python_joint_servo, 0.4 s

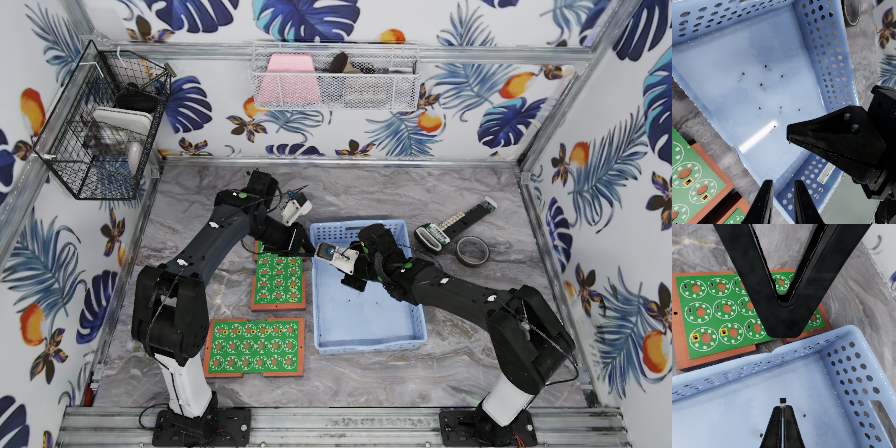R joints 40 100 61 -2 -12 -35, 342 25 120, 43 63 -64, 90 -30 31, 2. L joints -16 107 88 -57 42 -1, 349 87 161, -2 -69 -72, -34 -68 65, 15. Camera -110 43 981, 55 -2 -84, 0 -100 2
right.servo_j([0.690, 1.737, 1.065, -0.037, -0.208, -0.603])
right.gripper.move(0.002)
left.servo_j([-0.283, 1.862, 1.544, -1.003, 0.733, -0.017])
left.gripper.move(0.015)

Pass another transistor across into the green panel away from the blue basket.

right.servo_j([0.686, 1.728, 1.069, 0.014, -0.228, -0.614])
right.gripper.move(0.000)
left.servo_j([-0.287, 1.871, 1.554, -0.982, 0.773, -0.018])
left.gripper.move(0.016)
